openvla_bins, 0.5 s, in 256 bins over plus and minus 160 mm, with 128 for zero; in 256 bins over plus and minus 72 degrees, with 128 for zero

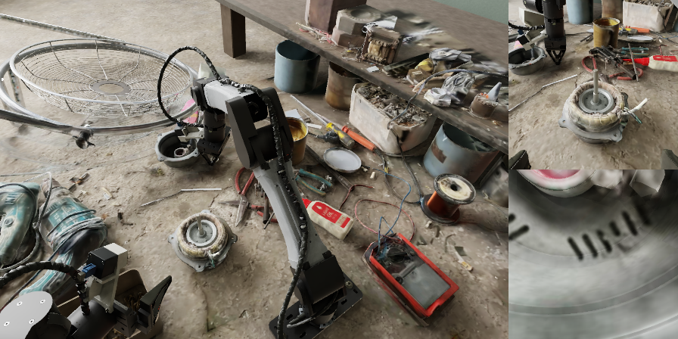R -119 -37 959, -11 63 77, 29 -72 63, 42. L -190 173 559, 44 -46 77, 89 35 -30, 93. Camera 702, 0 -67 -74

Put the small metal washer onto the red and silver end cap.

128 128 128 128 128 128 58 128 128 128 128 128 128 255
